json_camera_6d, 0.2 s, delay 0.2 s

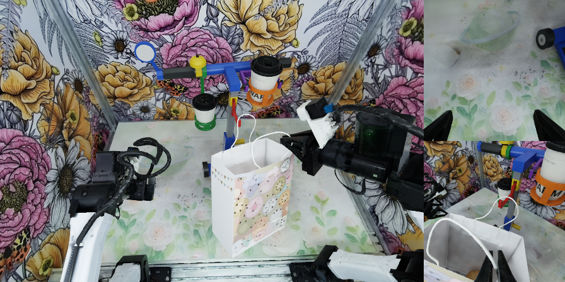R 177 -1 508, -65 -25 72, 71 -53 46, 7. L -235 140 694, 6 9 99, 99 9 -7, 94. Camera 860, 0 -64 -77
{"right": {"position": [0.177, -0.001, 0.508], "rotation": [-0.270, -0.810, -0.520, 0.712, -0.532, 0.459], "gripper": 0.007}, "left": {"position": [-0.235, 0.140, 0.694], "rotation": [0.093, -0.992, 0.083, 0.994, 0.088, -0.067], "gripper": 0.094}}

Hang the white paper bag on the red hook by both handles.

{"right": {"position": [0.173, -0.005, 0.507], "rotation": [-0.239, -0.789, -0.565, 0.702, -0.543, 0.461], "gripper": 0.001}, "left": {"position": [-0.235, 0.140, 0.695], "rotation": [0.095, -0.992, 0.082, 0.994, 0.089, -0.067], "gripper": 0.094}}
